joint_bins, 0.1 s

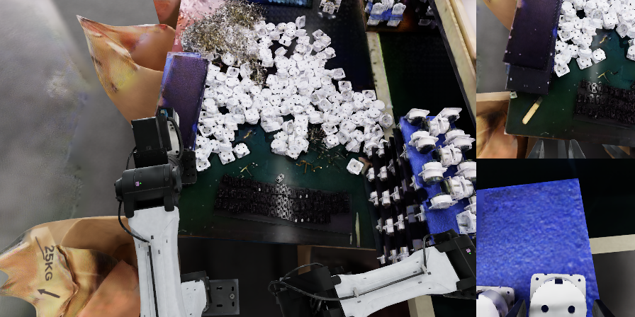R joints -77 57 53 -54 13 19, 19 -413 281, -11 -55 -83, -98 17 1, 54. L joints 7 65 74 -65 5 6, 276 183 353, 55 -1 -83, -1 -100 0, 22. Camera -19 59 982, 43 -2 -90, -4 -100 0

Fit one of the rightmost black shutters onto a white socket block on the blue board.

128 129 131 125 128 128 146 128 128 128 128 128 128 60
